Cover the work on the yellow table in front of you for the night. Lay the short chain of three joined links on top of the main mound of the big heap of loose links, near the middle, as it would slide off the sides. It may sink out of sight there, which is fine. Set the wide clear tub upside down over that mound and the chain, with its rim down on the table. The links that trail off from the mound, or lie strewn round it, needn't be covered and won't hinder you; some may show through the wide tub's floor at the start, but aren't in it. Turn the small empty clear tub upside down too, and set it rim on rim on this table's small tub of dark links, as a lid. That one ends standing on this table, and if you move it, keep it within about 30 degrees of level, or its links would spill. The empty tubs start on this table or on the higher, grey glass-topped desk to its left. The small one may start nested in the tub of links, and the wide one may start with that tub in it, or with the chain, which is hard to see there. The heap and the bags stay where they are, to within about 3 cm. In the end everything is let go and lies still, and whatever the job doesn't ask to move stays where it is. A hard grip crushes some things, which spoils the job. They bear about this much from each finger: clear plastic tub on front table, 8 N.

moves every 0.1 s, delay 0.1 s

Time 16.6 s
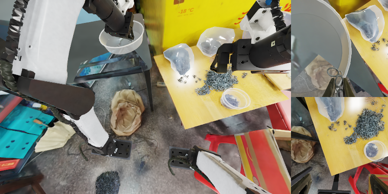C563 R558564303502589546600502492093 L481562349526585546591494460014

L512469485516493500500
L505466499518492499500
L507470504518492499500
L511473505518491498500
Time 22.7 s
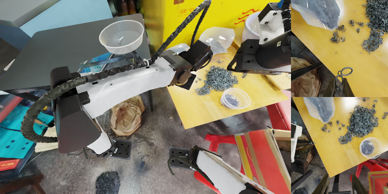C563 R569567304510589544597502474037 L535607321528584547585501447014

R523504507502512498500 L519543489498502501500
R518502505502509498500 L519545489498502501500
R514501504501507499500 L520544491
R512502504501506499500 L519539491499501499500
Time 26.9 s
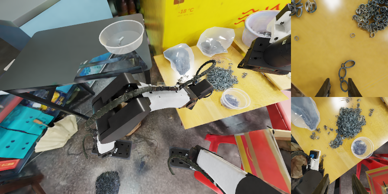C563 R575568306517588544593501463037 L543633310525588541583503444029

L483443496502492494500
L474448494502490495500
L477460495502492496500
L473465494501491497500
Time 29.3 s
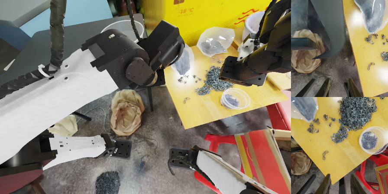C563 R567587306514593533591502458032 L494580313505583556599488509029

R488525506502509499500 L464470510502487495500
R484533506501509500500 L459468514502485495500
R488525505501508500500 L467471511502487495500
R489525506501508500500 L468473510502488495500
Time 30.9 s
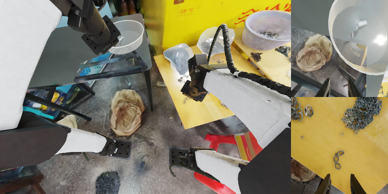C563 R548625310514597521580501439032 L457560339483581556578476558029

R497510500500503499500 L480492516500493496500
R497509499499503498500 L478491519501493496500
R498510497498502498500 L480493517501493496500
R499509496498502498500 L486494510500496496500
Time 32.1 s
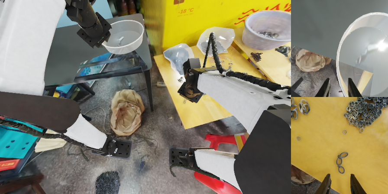C563 R547628310516597520577500436032 L447565350479584551570476567029

L498497501504500498500
L498491500505500498500
L498489499505500497500
L498487498505500497500
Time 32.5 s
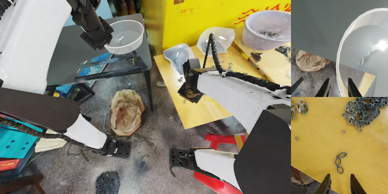C563 R547628310516597520577500436032 L447567350479584550570477568029

L498487498505500498500
L498487497505500498500
L498489497504500498500
L499492498503500498500
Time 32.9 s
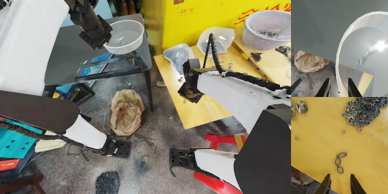C563 R547628310516597519577500436032 L447565350480583553569474567029

L500497500
L501502501
L501503501
L500503501
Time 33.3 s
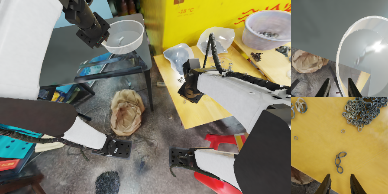C563 R547628309516597519577500436032 L447564350481582554569472567029

hold
hold
R498508502 L497504504
R498516504 L495508507
R498523505 L494511509
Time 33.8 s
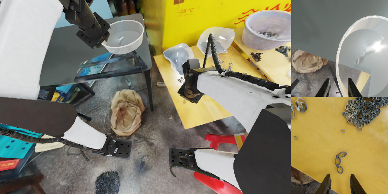C563 R547630310516597518577499437032 L446564350481582554568472567029

R499524505 L496513510
R499520507503501500500 L498511510
R499511508504501500500 L499508509
R499508508504500500500 L499508509
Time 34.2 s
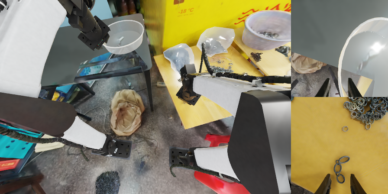C563 R547637310516597517577498437032 L445567352481582554568471568029

R500506506504500500500 L499510509
R501507504 L499513509498502502500
R501506502 L499511507498502502500
R501506503 L499512508498502501500
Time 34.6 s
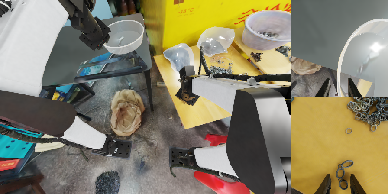C563 R546639311516597519577499437032 L444568354481582555568471567029

R501505502 L498513508498502501500
R501505502 L499513508498502501500
R501505502 L500511507498502501500
R501505502 L500510507
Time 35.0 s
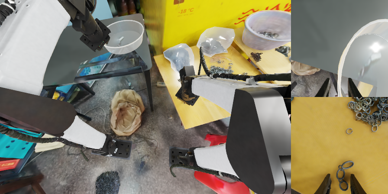C563 R546639311516597519577500437032 L444570355481582555568471567029

R501505503501500500495 L500509506498502502495
R501505502501500500495 L500509505498501502495
R501505501501500500494 L500509504498501502494
R502505500500500500494 L500508503498501502494
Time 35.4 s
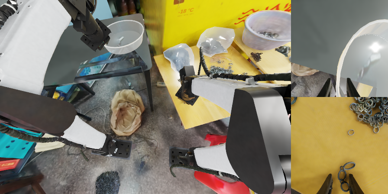C563 R546639311516597520577501437026 L444570355482581555568470567024

R502505499500501500494 L500508503498501502494
R502505498499501500494 L500507503498501502494
R502505497499500500494 L500506503498501501494
R501505497499500500494 L500505502498501501494
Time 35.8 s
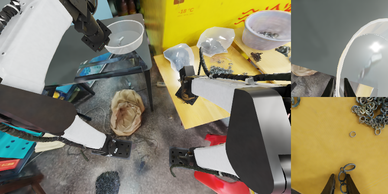C563 R546639312516596522577501437018 L444572356481582554569471567015

R501505496498500500494 L500502501499501501495
R500505496498500500494 L500499500500500501495
R500505495498500500495 L499499499500500500495
R500505495498500500495 L499499498499500500495
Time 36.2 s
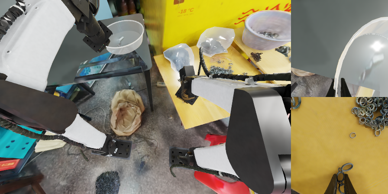C563 R546639312516596522577501437013 L444572356481582554569472566005

R500505495498500500495 L500499498
R501505495498500500507
R501505495
R500505495
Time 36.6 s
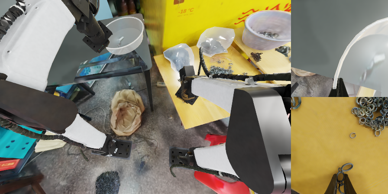C563 R546639313516596522577501437013 L444572356481582553570473567003

R500505495 L501499499500500499507
R500505495
R501505495
R500505495
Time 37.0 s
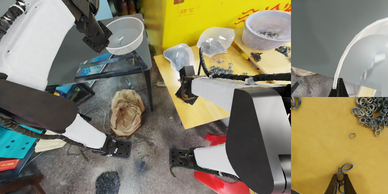C563 R546639313516596522577501437013 L444572356481583553570473567003

R500505495
R500505495
R501505495
R501505495
R500505495
R500505495
R500505495
R501505495
R501505495
R501496495
R500486495
R505471501
R511455508
R520452521
R527458528
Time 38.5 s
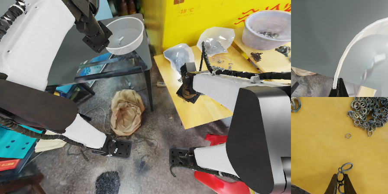C563 R549632315517597519577499436013 L444572356481583553570473567003

R529470526
R520482517498497502500
R519486518498496502500
R522484521499496502500
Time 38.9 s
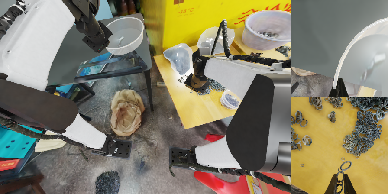C563 R558627322517597519576499435013 L444572356481583553570473567003

R528481529501497502500
R522482523502497501500
R522484522501497501500
R524485522501496502500
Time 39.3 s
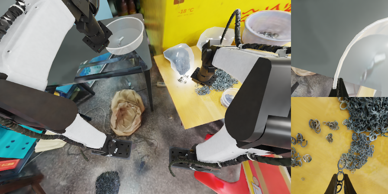C563 R567625329517597518576499435013 L444572356481583553570473567003

R531485529501497502500
R525487521502497501500
R524488519501497501500
R525489519501496501500
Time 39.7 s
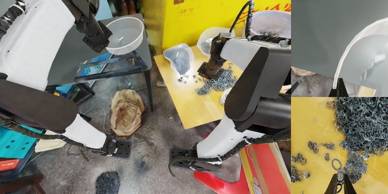C563 R577624336517597518576499435013 L444572356481583553570473567003

R532489527502497501500
R526490520502497501500
R526493517501498501500
R526493517501497502500
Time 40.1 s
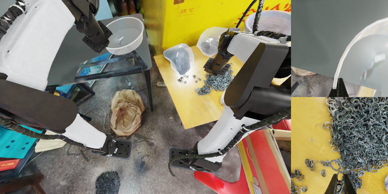C563 R586625343517597518576499435013 L444572356481583553569473567003

R529494522502497502500
R526495517502497501500
R521495512502497501500
R515494510502497501500
